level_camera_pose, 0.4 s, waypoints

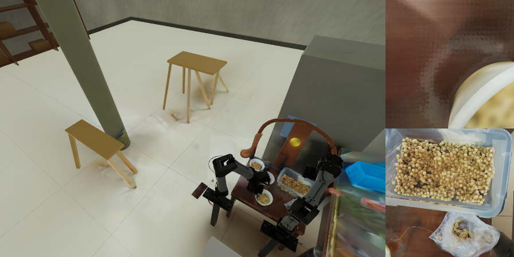R 713 955 607, 22 90 38, 85 1 -52, 92. L 450 1222 656, 33 95 -1, 80 -28 -54, 4. Camera 1265, 0 67 74, 100 0 0
R678739402522590538585501448092 L613806414533595499580472446004

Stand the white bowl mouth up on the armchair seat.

L612806414532595499580472446000
